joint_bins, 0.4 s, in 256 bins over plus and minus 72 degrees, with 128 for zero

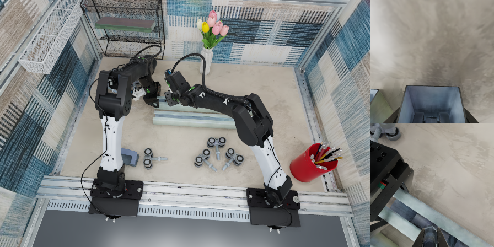R joints 49 130 103 -20 13 13, 423 123 91, 60 35 -72, 50 -86 0, 11. L joints -9 128 100 -59 14 -99, 427 197 27, -1 -24 -97, 100 0 -1, 55. Camera -191 41 877, 51 1 -86, 6 -100 2

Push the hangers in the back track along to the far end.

121 115 108 137 127 121 0 128 128 127 129 128 128 126
